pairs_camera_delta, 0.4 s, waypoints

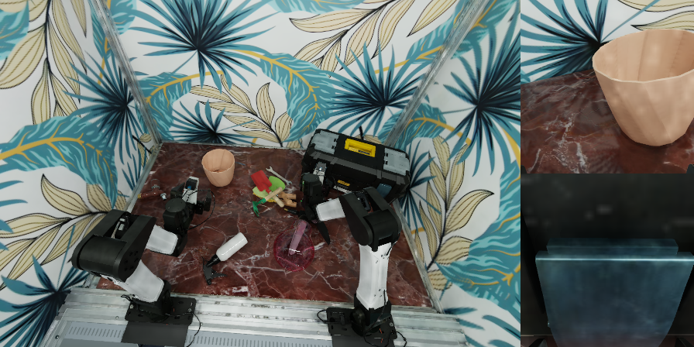R 245 17 961, 37 -49 79, 92 31 -24, 76. L -243 57 848, 8 -65 76, 97 24 11, 95. Camera 817, 3 -63 -77

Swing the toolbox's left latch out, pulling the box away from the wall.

R: position x=+1 y=-6 z=+0 rotation rx=+0.9 ry=-1.0 rz=-0.7 grip=-75
